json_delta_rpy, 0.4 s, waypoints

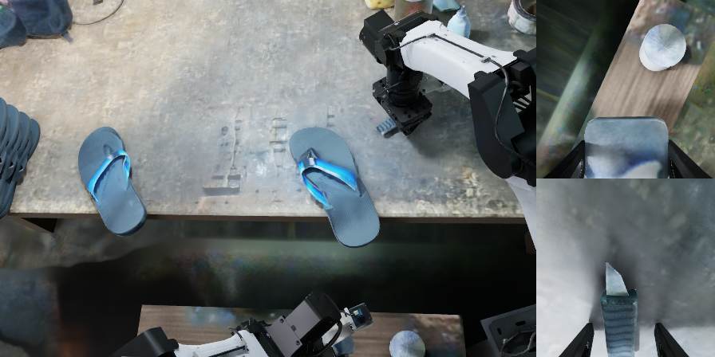R 438 -220 184, -2 0 -100, -98 -21 2, 56. L 85 36 122, 3 -42 -91, -99 -12 2, 69. Camera -9 -4 1031, 44 7 -90, -25 -95 -20

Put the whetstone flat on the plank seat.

{"right": {"position": {"x": 0.0, "y": 0.1, "z": 0.0}}, "left": {"position": {"x": -12.3, "y": -22.2, "z": -66.7}, "rotation": {"roll": -5.4, "pitch": -1.6, "yaw": -6.0}, "grip": 0.30}}
